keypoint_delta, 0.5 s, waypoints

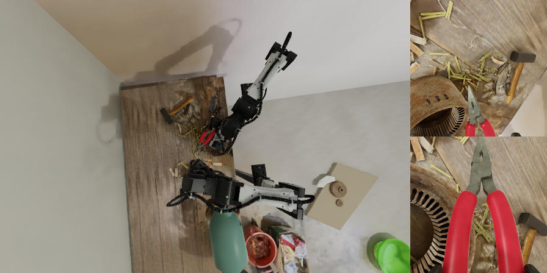R 23 760 127, -63 75 -21, -75 -52 41, 60. L -42 687 -27, -39 85 35, -65 -52 55, 43. Camera 960, 0 99 14, 100 0 0

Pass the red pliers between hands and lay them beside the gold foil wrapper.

R501481461444453501513495475 L500500500497498503503502497
